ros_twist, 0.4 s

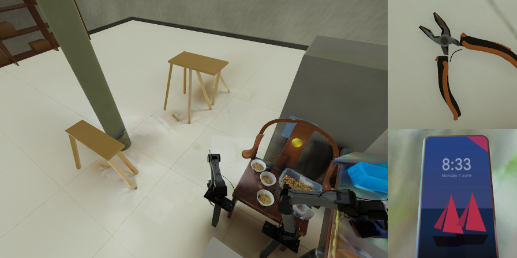R 90 -455 374, 40 -58 -71, -85 -53 -4, 91. L 143 324 -317, 15 12 -98, 78 -63 4, 34. Camera -623 10 1265, 61 41 -67, 55 -83 0

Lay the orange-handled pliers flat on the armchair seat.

right_twist: {linear: {x: 0.000, y: 0.000, z: 0.000}, angular: {x: 0.00, y: 0.00, z: 0.00}}
right_gripper: {position: 0.092}
left_twist: {linear: {x: -0.002, y: -0.001, z: -0.001}, angular: {x: 0.00, y: 0.00, z: 0.00}}
left_gripper: {position: 0.034}
